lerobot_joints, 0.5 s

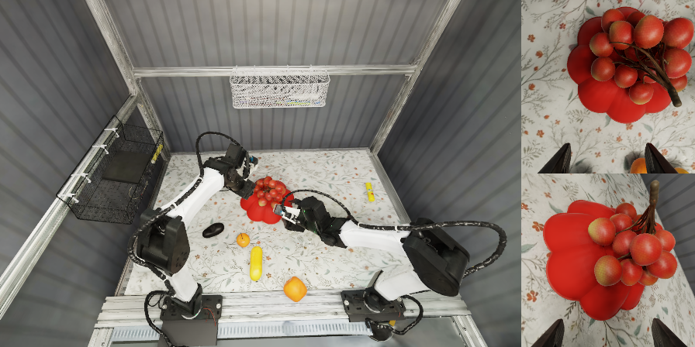R joints 43 84 37 13 8 -39, 305 -43 109, 68 47 -56, 73 -37 57, 72. L joints -24 98 85 -52 5 12, 370 123 173, 35 -25 -90, -60 -80 -1, 58. Camera -131 68 860, 65 -1 -76, -3 -100 -1
{"right_j1.pos": 43.1, "right_j2.pos": 84.4, "right_j3.pos": 36.8, "right_j4.pos": 13.5, "right_j5.pos": 8.1, "right_j6.pos": -39.5, "right_grip.pos": 75, "left_j1.pos": -24.0, "left_j2.pos": 97.6, "left_j3.pos": 85.4, "left_j4.pos": -52.2, "left_j5.pos": 5.2, "left_j6.pos": 11.8, "left_grip.pos": 61}

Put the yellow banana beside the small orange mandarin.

{"right_j1.pos": 51.9, "right_j2.pos": 85.3, "right_j3.pos": 43.1, "right_j4.pos": 0.0, "right_j5.pos": 20.8, "right_j6.pos": -19.7, "right_grip.pos": 75, "left_j1.pos": -16.6, "left_j2.pos": 97.0, "left_j3.pos": 79.8, "left_j4.pos": -51.3, "left_j5.pos": 10.3, "left_j6.pos": 28.4, "left_grip.pos": 80}
